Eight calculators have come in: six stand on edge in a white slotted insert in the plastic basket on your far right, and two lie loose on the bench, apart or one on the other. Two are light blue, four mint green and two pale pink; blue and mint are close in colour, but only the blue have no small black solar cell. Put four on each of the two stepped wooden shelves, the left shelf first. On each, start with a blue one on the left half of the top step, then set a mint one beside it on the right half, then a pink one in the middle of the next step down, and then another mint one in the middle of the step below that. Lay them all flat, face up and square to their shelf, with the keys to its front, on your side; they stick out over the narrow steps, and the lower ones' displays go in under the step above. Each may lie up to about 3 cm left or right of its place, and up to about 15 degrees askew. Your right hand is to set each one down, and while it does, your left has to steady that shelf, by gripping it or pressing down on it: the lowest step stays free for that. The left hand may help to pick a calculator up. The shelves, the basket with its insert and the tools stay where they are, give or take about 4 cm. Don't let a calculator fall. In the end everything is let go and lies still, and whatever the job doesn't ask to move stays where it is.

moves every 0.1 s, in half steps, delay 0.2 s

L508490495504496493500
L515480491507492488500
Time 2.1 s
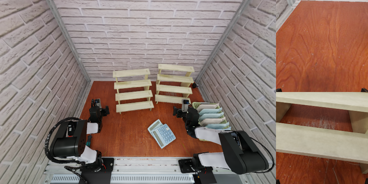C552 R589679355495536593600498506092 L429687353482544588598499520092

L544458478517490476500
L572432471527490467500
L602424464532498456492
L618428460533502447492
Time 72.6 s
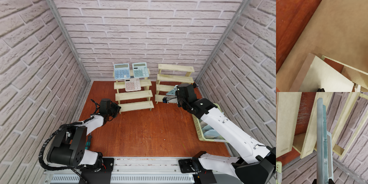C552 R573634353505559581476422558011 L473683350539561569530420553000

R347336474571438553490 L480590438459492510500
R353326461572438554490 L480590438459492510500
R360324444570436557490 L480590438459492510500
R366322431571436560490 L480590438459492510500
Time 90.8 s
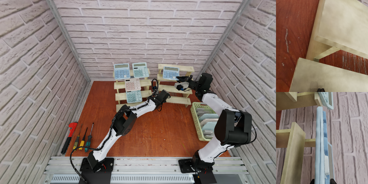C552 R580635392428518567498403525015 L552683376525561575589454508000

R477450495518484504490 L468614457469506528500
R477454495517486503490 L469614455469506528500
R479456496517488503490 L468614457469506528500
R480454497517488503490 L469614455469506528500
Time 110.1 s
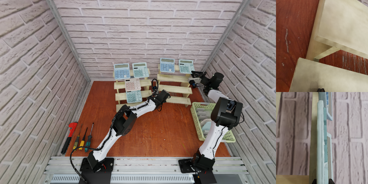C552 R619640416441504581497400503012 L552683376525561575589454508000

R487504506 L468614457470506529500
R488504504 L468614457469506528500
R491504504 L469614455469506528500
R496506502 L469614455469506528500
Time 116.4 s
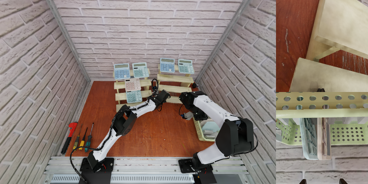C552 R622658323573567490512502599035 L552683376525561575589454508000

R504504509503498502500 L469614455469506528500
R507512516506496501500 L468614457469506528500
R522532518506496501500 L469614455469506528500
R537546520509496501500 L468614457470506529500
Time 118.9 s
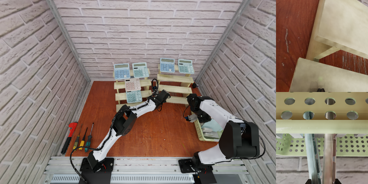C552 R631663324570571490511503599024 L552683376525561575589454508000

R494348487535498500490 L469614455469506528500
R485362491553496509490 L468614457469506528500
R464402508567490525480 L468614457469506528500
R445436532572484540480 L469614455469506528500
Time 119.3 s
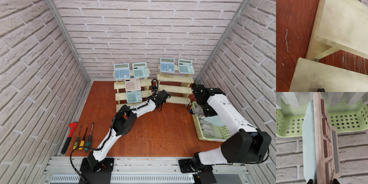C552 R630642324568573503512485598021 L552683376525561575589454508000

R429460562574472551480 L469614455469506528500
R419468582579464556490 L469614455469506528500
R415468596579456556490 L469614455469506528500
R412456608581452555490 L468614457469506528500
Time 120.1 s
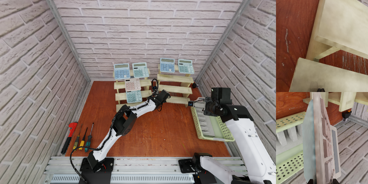C552 R614640336519575563510435575020 L552683376525561575589454508000

R424418604583422525490 L468614457469506528500
R422406600585418522490 L468614457469506528500
R424410604583420521490 L469614455469506528500
R425422606578422518490 L469614455469506528500
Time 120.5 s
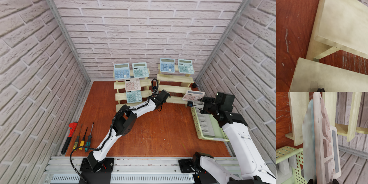C552 R608643347488560579505420560020 L552683376525561575589454508000

R426446598568428519490 L468614457469506528500
R427458584559436518490 L468614457470506529500
R435468563548446518490 L469614455469506528500
R443472547539456517490 L468614457469506528500
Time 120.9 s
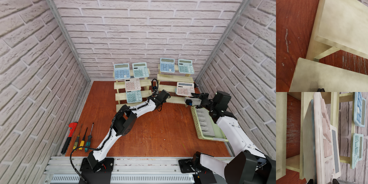C552 R601647362459540582501410544020 L552683376525561575589454508000

R453468530532466513490 L468614457469506528500
R461468518527472510490 L468614457469506528500
R466462510522478506490 L469614455469506528500
R468460506520480505490 L469614455469506528500
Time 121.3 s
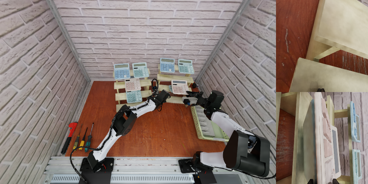C552 R598651369448531579502407537020 L552683376525561575589454508000

R471458505518482504490 L468614457469506528500
R472460504518484504490 L468614457469506528500
R474460505517484503490 L469614455469506528500
R474460505517484503490 L469614455469506528500
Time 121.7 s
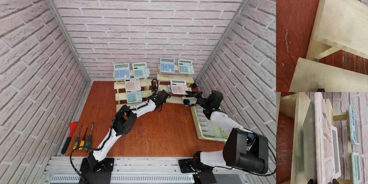C552 R597651369446530579502407537020 L552683376525561575589454508000

R476462504517486503490 L468614457469506528500
R482466506515490502490 L468614457469506528500
R492470505512494500490 L469614455469506528500
R499480506508498498490 L469614455469506528500
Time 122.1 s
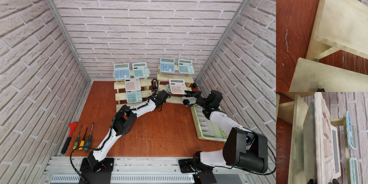C552 R594648369441525577502406533020 L552683376525561575589454508000

R501488506 L469614455469506528500
R504492505 L468614457469506528500
R504496505 L468614457470506529500
R503500502 L469614455469506528500
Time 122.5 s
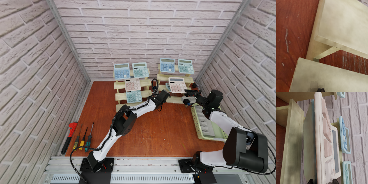C552 R593646369440523576501404529020 L552683376525561575589454508000

R503500502 L468614457469506528500
R503502502 L468614457469506528500
R503502502 L469614455469506528500
R503504499 L469614455469506528500
R503506499 L469614455469506528500
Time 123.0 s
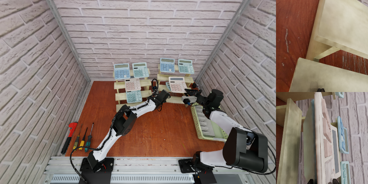C552 R593645370440522577501404529020 L552683376525561575589454508000

R503506499 L469614455469506528500
R503506499 L468614457469506528500
R503504499 L469614455469506528500
R503504499 L468614457469506528500
L469614455469506528500
L469614455469506528500
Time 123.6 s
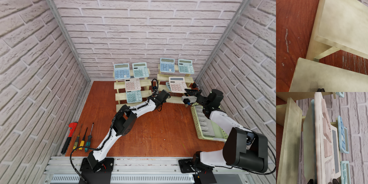C552 R594646370440523577501404529020 L552683376525561575589454508000

L469614455469506528500
L469614455469506528500
R503502511502502501490 L469614455469506528500
R506502520503504499490 L468614457470506529500
R509504546508508498490 L469614455469506528500
R512500568511510497490 L469614455469506528500
R509496585518510497490 L469614455469506528500
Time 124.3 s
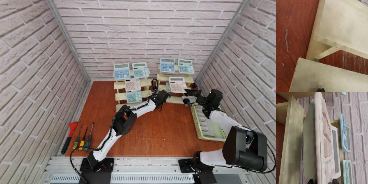C552 R595648372442524578501405531020 L552683376525561575589454508000

R508492590521508496490 L468614457469506528500
R507490584523506498490 L469614455469506528500
R507488577524504499490 L469614455469506528500
R505484569524502499490 L469614455469506528500
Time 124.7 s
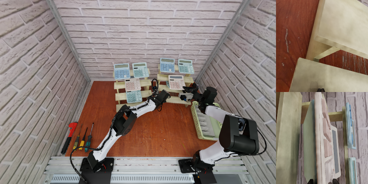C552 R596653385445523580500404527020 L552683376525561575589454508000

R505482564524502499490 L469614455469506528500
R503480556526502500490 L469614455469506528500
R503478549530502497490 L468614457469506528500
R503478537533502497490 L468614457470506529500
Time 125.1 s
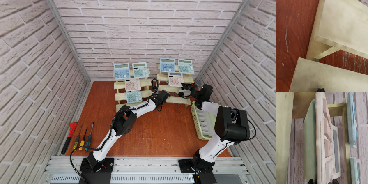C552 R596655394444517581501402521020 L552683376525561575589454508000

R503478525534504495490 L468614457470506529500
R504480517529504495490 L466614456470506529500
R504486512525504497490 L466614456470506529500
R504488509521506496490 L466612456470504529500
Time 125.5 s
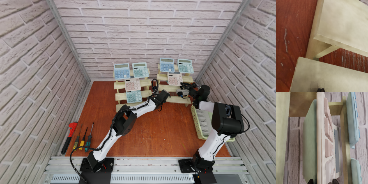C552 R596656398443511582500401513020 L552683376525561575588454508000

R503490507517506496490 L465612455470504529500
R504490505514506497490 L465612455469504530500
R502488504511506497490 L465612455469504530500
R504488505511506497490 L465612455469504530500
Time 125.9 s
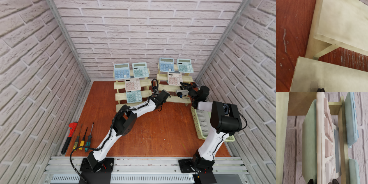C552 R596657398443508582500400509020 L553683376526561575588453508000

R503488502511506497490 L465612455469504530500
R503488502511506497490 L465612455469504530500
R505488503511506497490 L465612455469504530500
R503488502509504496490 L465612455469504530500
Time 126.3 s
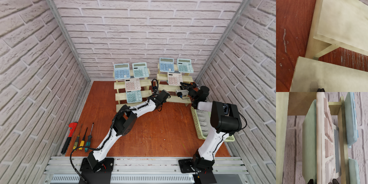C552 R596657398443507582500400508020 L553683377525561575588453508000

R505488503508504498490 L465612455469504530500
R505488503507504497490 L465612455469504530500
R505488503506504499490 L463612454469504530500
R503488502506502499490 L463612454469504530500
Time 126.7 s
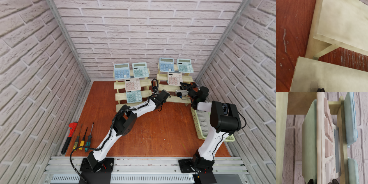C552 R596657398444506583500400507020 L553683377525561575588454508000

R503488502506502499490 L463612454469504530500
R503488502506502499490 L465612455470504529500
R504488500506502499490 L465612455470504529500
R503488495506502499490 L463612454469504530500
R502488492506502499490 L463612454469504530500
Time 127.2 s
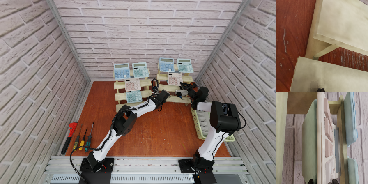C552 R596657399445506583500400507020 L553683377525561575588453508000

R503490488 L463612454469504530500
R503490483 L463612454469504530500
R499492478 L463612454469504530500
R495492474 L463612454469504530500
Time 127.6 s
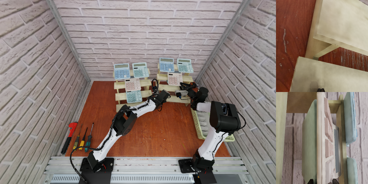C552 R596657398446504584499400504020 L553683377525561575588453508000

R490492466 L463612454469504530500
R488492462497494501490 L463612454469504530500
R481492458494492501490 L463612454469504530500
R477494458493492503490 L463612454469504530500
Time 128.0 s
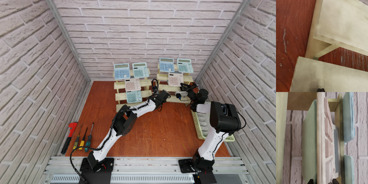C552 R597657396449502586497400501020 L553683377525561575588453508000

R472496457493490503490 L463612454469504530500
R465498455492490505490 L463612454469504530500
R457500455492488505490 L463612454469504530500
R453502454491488504490 L463612454469504530500
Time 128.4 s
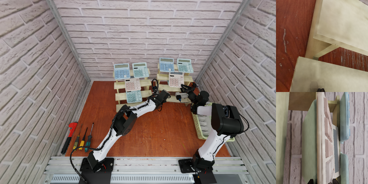C552 R596656391450502587497400500020 L553683377525561575588453508000

R455504456491488504490 L463612454469504530500
R457508455490488505490 L463612454469504530500
R460510459488488504490 L462612455469504530500
R461514460488488504490 L463612454469504530500
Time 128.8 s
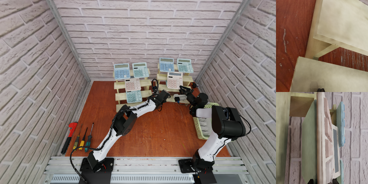C552 R591655387450501587497400499020 L553683377525561575588453508000

R465514465487488506490 L463612454469504530500
R470516469485488505490 L463612454469504530500
R474516474485488505490 L463612454469504530500
R476516478485488505490 L463612454469504530500
